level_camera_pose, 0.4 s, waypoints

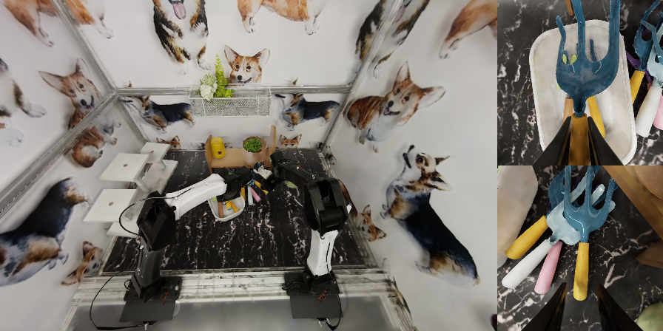R 91 731 484, -34 90 26, 64 2 77, 42. L -110 687 394, -25 91 34, 93 13 35, 20. Camera 790, 0 76 65, 100 0 0
R523683371466590526564502577042 L473672348475591534593513535020

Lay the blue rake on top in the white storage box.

R523682370466590526564502577042 L467675345451583525585540535000
